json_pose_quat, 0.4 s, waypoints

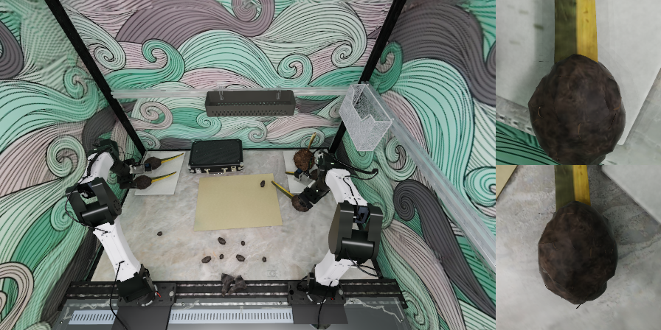R 337 -326 118, 19 14 -97, 65 -76 2, 91. L 466 481 104, 29 -1 -96, -93 -26 -27, 93. Camera -128 -67 880, 65 0 -76, -1 -100 -1
{"right": {"position": [0.337, -0.326, 0.118], "rotation": [0.033, -0.931, -0.347, -0.114], "gripper": 0.091}, "left": {"position": [0.466, 0.481, 0.104], "rotation": [0.083, -0.783, 0.604, -0.118], "gripper": 0.093}}

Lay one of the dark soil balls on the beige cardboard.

{"right": {"position": [0.339, -0.322, 0.111], "rotation": [0.047, -0.926, -0.356, -0.118], "gripper": 0.092}, "left": {"rotation": [0.083, -0.784, 0.604, -0.118]}}
